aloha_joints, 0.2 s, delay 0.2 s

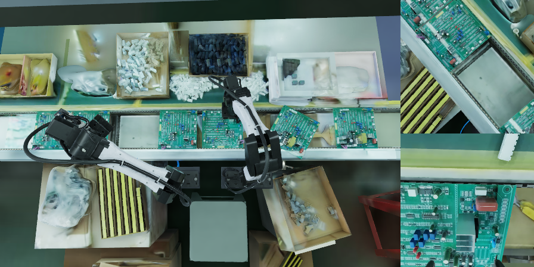R joints 14 95 62 -56 1 14, 277 -92 179, 1 0 -100, 0 -100 0, 43. L joints 62 77 100 -84 6 12, 145 402 442, 32 39 -86, 76 -65 -2, 92. Camera -11 -2 1234, 19 5 -98, 0 -100 -5
[1.091, 1.348, 1.754, -1.462, 0.112, 0.212, 1.00, 0.237, 1.665, 1.085, -0.985, 0.009, 0.245, 0.46]

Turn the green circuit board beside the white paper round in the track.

[1.091, 1.348, 1.754, -1.462, 0.112, 0.212, 1.00, 0.233, 1.715, 1.001, -0.867, 0.012, 0.237, 0.47]
